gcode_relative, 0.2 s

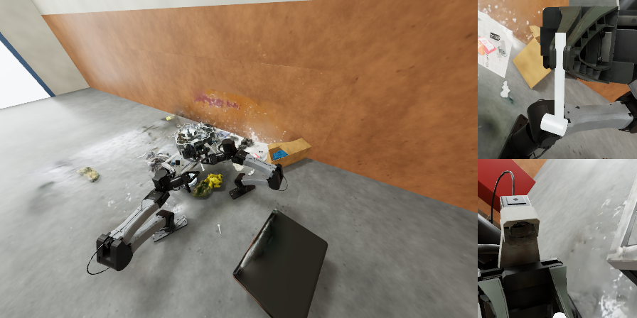R 130 -50 306, 28 95 -12, 66 -28 -70, 6. L 95 5 271, 7 -100 -4, -69 -8 72, 49. Camera -491 77 903, 61 -38 -69, -52 -85 0

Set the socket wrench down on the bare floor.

T1 G91 G1 X0.2 Y6.1 Z-1.2 A-0.8 B1.1 C1.4 S0.0
T2 G91 G1 X0.9 Y-4.9 Z-0.4 A0.5 B0.4 C-0.6 S48.5
